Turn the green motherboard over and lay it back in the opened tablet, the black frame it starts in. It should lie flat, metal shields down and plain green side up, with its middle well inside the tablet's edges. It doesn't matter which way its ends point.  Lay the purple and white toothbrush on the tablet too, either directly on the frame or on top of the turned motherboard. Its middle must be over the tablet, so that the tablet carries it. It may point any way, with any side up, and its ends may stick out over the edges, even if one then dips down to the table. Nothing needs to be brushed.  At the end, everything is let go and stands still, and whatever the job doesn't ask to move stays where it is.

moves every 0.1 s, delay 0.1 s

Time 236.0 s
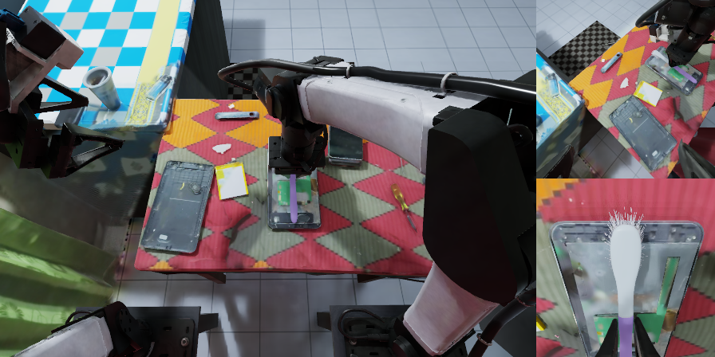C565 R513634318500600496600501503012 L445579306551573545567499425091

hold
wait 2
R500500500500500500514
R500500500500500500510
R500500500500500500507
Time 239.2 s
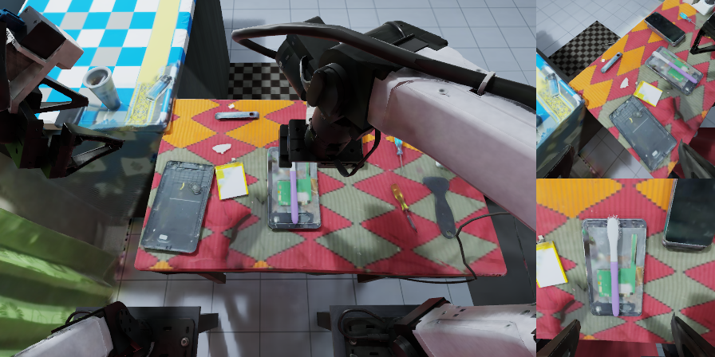C565 R520607313495599516600504503079 L445579306551573545567499425091

R511486493505501496500
R507491495503500497500
R504493496503500498500
R503492496503500499500
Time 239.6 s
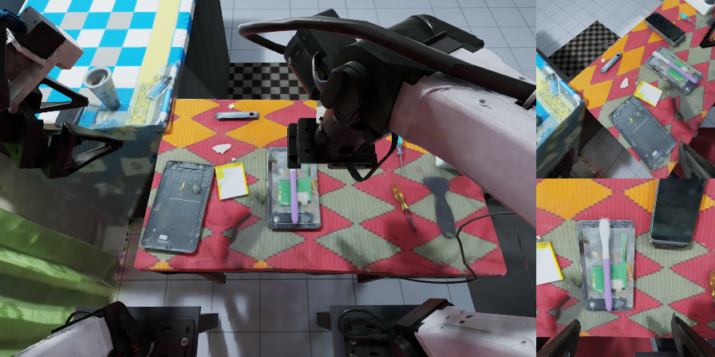C565 R523604311498598519600502502079 L445579306551573545567499425091

R503492496503500499500
R503492497503500499500
R502493497
R501496498
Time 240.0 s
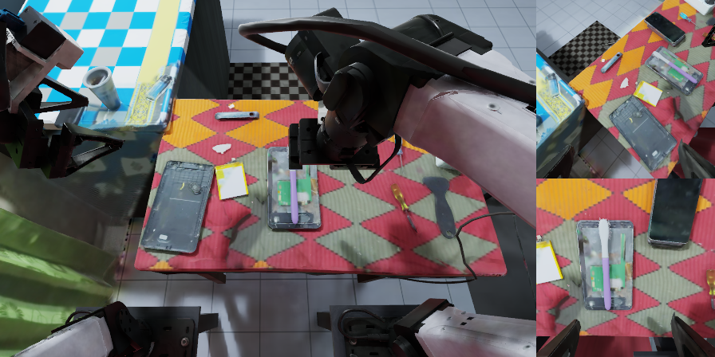C565 R523602311498598521600501503079 L445579306551573545567499425091

hold
hold
hold
hold
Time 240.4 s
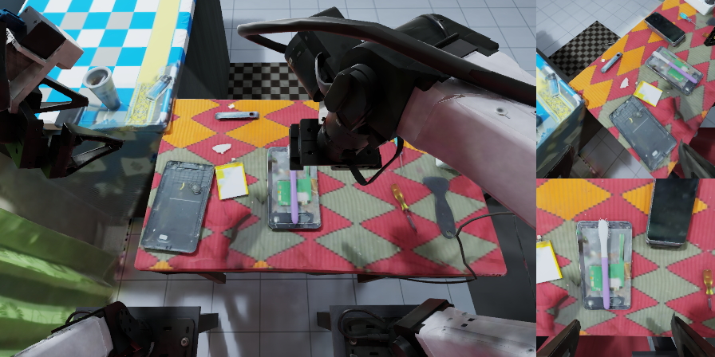C565 R523602310499598522600500503079 L445579306551573545567499425091

hold
hold
hold
hold
hold
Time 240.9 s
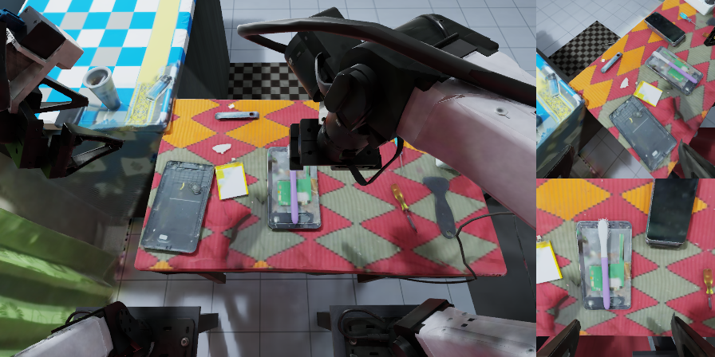C565 R523602310499598522600500503079 L445579306551573545567499425091

hold
hold
hold
hold
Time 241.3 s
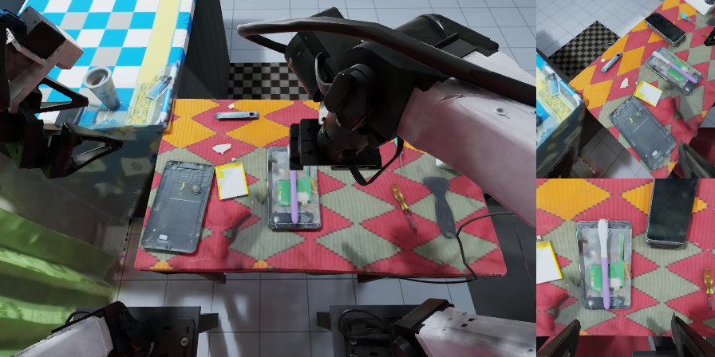C565 R523602310499598522600500503079 L445579306551573545567499425091

hold
hold
hold
hold
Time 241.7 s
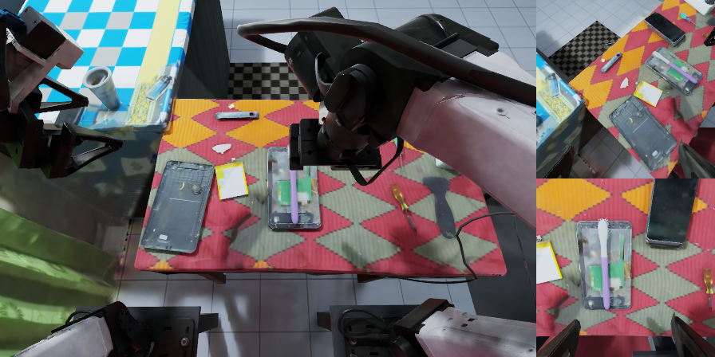C565 R523602310499598522600500503079 L445579306551573545567499425091

done
